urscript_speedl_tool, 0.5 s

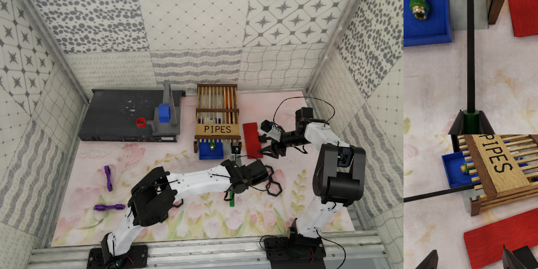R 223 820 510, -73 65 21, 28 1 96, 67. L 101 862 398, 2 84 55, 100 2 -7, 17. Camera 928, -2 82 57, 100 2 0

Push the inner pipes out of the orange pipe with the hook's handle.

speedl(in_tool([0.000, 0.000, 0.000, 0.00, 0.00, 0.00]), a=5) # right
rq_move(66) # right
speedl(in_tool([0.094, -0.012, 0.058, 0.01, -0.02, 0.00]), a=5) # left
rq_move(255) # left
